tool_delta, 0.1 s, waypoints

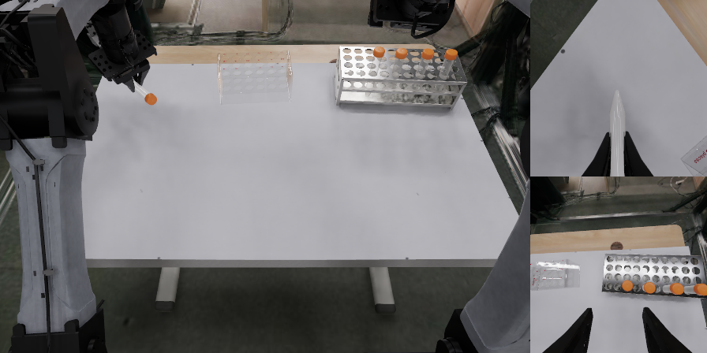R 202 345 566, -6 76 64, 100 8 -1, 55. L -262 494 585, -9 98 19, 74 -6 67, 14. Camera 559, 0 81 59, 100 0 0

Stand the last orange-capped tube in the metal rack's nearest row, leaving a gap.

R494462473510507505501 L490522437488501492486
